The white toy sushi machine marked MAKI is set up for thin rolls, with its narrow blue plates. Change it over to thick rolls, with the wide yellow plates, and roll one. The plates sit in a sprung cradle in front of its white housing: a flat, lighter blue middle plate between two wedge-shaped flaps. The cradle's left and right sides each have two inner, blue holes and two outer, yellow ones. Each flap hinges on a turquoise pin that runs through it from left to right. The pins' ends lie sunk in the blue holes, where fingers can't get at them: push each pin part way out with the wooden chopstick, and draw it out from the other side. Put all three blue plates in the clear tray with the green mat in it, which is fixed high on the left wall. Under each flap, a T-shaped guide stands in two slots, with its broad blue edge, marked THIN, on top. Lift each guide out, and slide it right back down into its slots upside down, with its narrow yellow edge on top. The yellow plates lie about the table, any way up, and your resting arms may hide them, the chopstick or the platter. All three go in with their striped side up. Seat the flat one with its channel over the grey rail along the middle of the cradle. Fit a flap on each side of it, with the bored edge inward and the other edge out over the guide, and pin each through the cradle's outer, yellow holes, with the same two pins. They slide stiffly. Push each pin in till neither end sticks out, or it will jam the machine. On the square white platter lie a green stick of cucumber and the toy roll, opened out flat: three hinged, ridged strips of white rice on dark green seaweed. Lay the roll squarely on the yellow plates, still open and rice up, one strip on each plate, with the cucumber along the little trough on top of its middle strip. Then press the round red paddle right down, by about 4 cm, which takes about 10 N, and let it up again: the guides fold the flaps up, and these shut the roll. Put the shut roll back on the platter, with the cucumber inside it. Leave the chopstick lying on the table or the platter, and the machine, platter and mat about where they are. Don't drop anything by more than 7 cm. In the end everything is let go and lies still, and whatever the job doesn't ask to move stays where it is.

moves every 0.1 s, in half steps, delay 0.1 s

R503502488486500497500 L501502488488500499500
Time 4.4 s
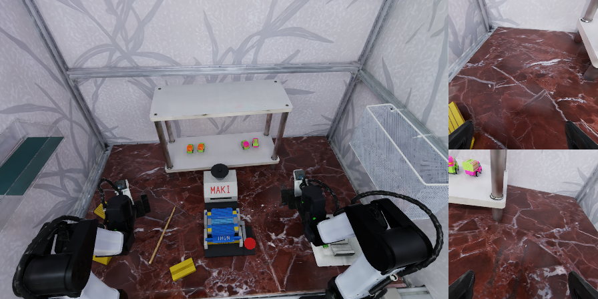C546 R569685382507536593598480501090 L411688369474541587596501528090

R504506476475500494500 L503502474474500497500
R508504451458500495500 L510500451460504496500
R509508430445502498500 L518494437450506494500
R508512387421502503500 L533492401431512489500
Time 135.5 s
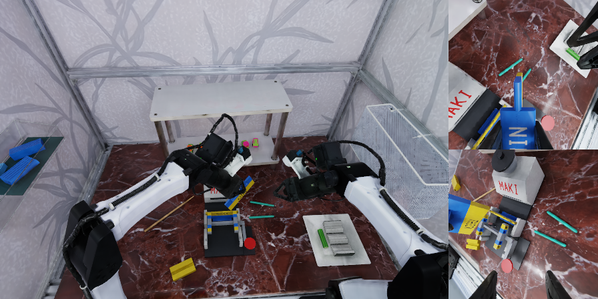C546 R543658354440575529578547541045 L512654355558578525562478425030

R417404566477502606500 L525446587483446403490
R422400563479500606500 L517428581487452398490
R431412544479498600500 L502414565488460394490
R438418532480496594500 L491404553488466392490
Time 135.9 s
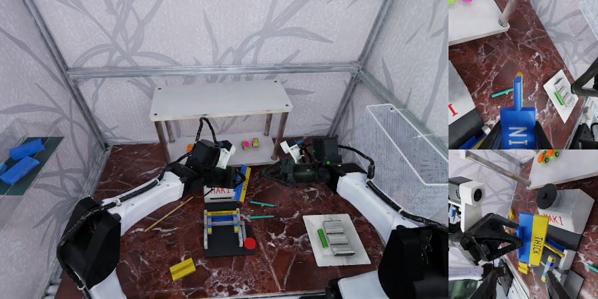C546 R530647365411536527543586527045 L513657369573555540568440457030

R438440525480496578500 L473398532489474390490
R431460520480494569500 L461394517489480390490
R421490517481496549500 L450400494491490399490
R415512518482498529500 L446402478495496406490
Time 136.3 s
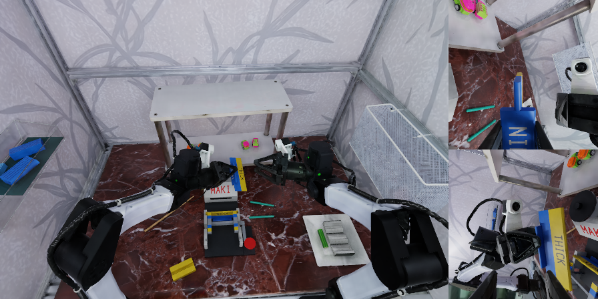C546 R523643369404512526517597517045 L508655374581531550546414479029

R430504515492500516500 L449412466499502421490
R453490515500502508500 L452422461503504433490
R479480519507506506500 L462440462504506452490
R489484518507506504500 L470456465506506467490
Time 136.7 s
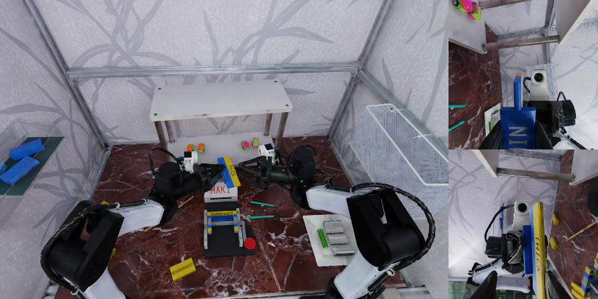C546 R510646369402504520505600508045 L498651372584505554511401494029

R496492516505506503500 L482460473510506478490
R497498514503506503500 L491462479514504485490
R497498512 L496466483515504489490
R497500512 L496470484515504491490
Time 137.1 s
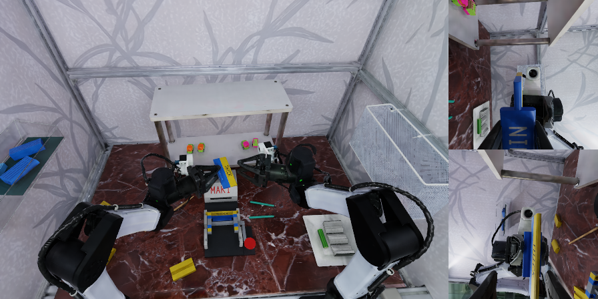C546 R509645370402502521504599509045 L496649370584499554502400496029

R498500510 L496474484514504493490
R499500506 L495476486514502493490
R499496504 L497478489514502493490
R500496502 L498478493512502495490
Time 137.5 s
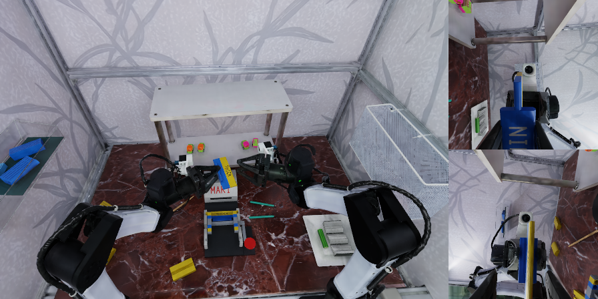C546 R509645371403502523504599510045 L495648369585497553500400494029

L499482498509500496490
L498490500
L500496500
hold
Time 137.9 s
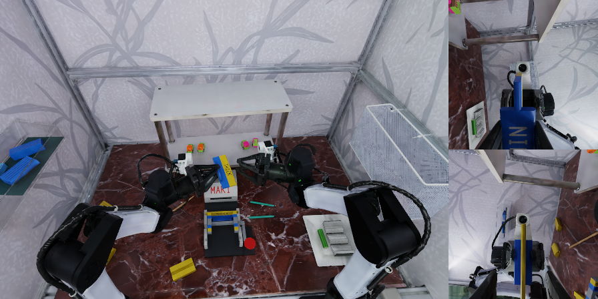C546 R509645372403501523504599511045 L495645368585493552498401490029

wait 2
L500504500
hold
R494500499
R488500499
R480500497
R478502498500502500500
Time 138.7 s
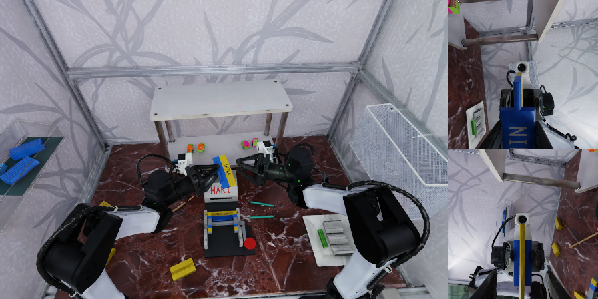C546 R508644371403501522504599511045 L495645368585492552498401489029

R476502504
R473500508
R474498512
R477500511
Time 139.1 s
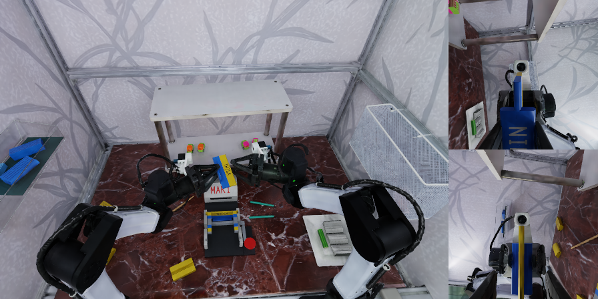C546 R504645371402501522504599510045 L495645368585492552498401489029

R481502510
R488504507
R488502505
R488500505
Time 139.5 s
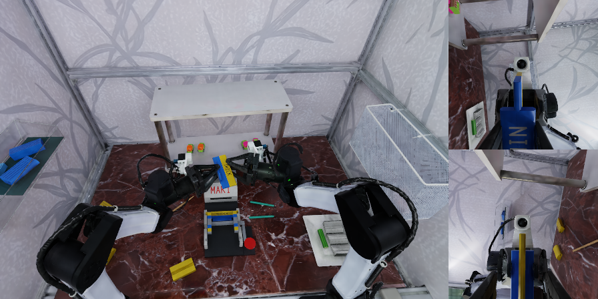C546 R500645372403501522504599511045 L495645368585493552498401490029

R484500506
R486502507
R491504504
R497504503
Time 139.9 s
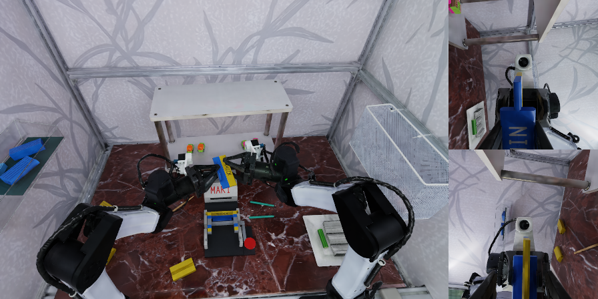C546 R498644373403501522503599511045 L495645368585493552498401490029

R500504502
hold
hold
hold
